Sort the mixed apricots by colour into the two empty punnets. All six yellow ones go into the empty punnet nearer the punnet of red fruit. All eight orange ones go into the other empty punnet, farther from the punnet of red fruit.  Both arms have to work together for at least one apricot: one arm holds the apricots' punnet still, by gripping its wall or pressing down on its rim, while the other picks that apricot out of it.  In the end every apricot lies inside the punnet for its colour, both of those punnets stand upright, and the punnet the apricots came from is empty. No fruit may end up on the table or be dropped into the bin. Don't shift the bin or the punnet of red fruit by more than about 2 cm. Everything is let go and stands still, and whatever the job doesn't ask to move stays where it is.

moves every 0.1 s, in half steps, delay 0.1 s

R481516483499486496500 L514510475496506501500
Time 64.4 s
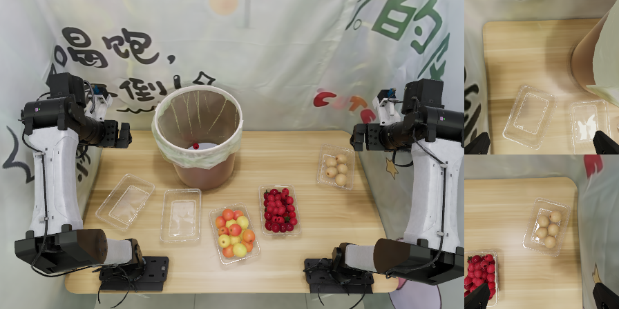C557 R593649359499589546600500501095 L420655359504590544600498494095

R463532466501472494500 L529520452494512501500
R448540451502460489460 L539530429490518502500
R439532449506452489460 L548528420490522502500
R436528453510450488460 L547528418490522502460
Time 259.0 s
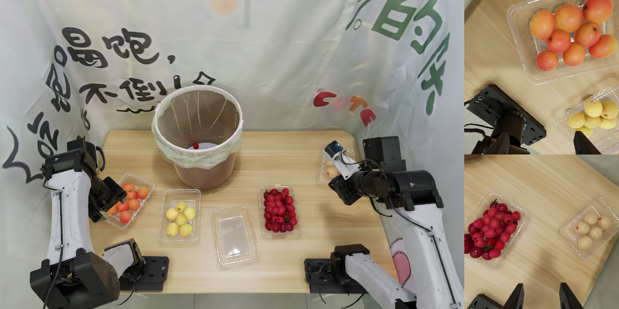C557 R571667337483588545581486557034 L417689322501600500565499576059

hold
hold
hold
hold
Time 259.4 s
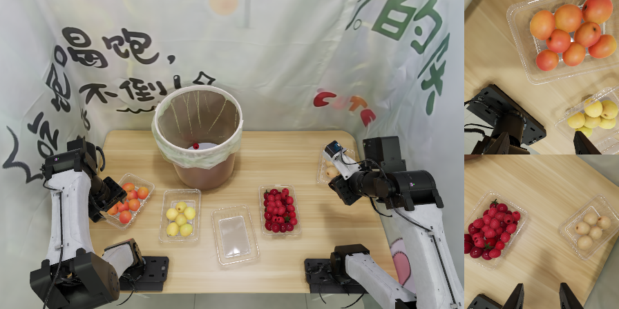C557 R571667337483588545581486557034 L417689322501600500565499576059

hold
hold
hold
hold
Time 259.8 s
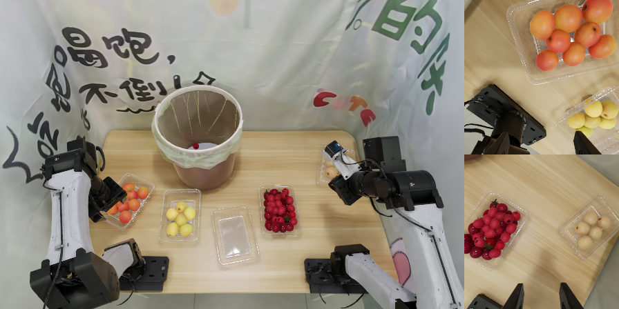C557 R571667337483588545581486557034 L417689322501600500565499576059

done
